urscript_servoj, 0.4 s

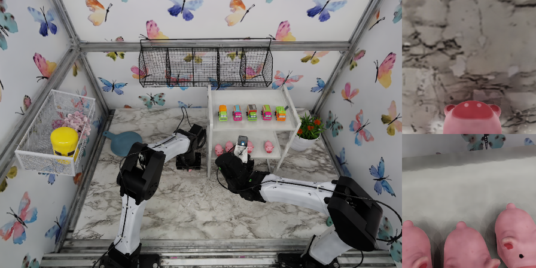R joints 53 93 55 -1 57 34, 349 -87 179, 91 -19 -36, -20 -98 1, 23. L joints -29 123 89 -50 -1 -27, 377 108 20, 11 -3 -99, -3 -100 2, 49. Camera -126 68 872, 63 -1 -77, -1 -100 1
servoj([0.9219, 1.6164, 0.9566, -0.0231, 0.9979, 0.5867]) # right
rq_move(188) # right
servoj([-0.5105, 2.1467, 1.5606, -0.8696, -0.0234, -0.4743]) # left
rq_move(114) # left

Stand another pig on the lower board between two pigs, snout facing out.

servoj([0.9231, 1.6173, 0.9643, -0.0273, 0.9983, 0.5856]) # right
rq_move(202) # right
servoj([-0.5105, 2.1527, 1.5606, -0.8696, -0.0273, -0.4759]) # left
rq_move(113) # left
